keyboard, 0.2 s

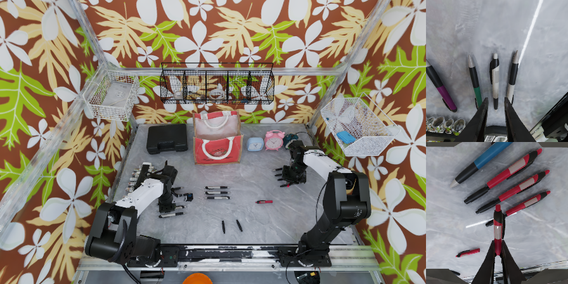R 371 839 410, 1 100 -4, 95 -2 -32, 10. L -201 864 302, -1 100 -2, 16 -2 -99, 22. Camera 901, 0 78 62, 100 0 0

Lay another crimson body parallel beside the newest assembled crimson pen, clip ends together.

R> d16 s3 e20 x10
